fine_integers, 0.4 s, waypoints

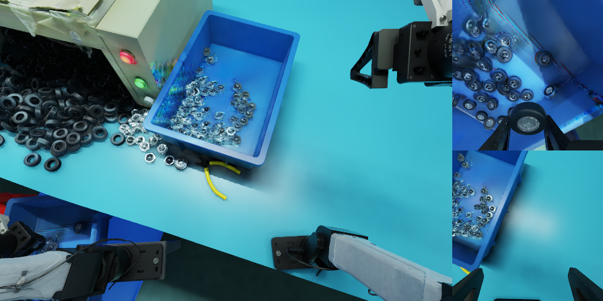R 275 -274 307, 47 2 -89, 1 -100 -2, 92. L 47 512 -92, -1 1 -100, 75 -67 -1, 37. Camera 59 -7 554, 36 -4 -93, -5 -100 3
27539,-27374,30742,-30331,-112,-7487,9220,4652,51243,-9192,-28590,-12814,34,3745

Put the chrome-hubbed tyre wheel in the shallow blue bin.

27551,-27369,30767,-30326,-110,-7504,9220,4015,50545,-19453,-28744,-13060,231,2710
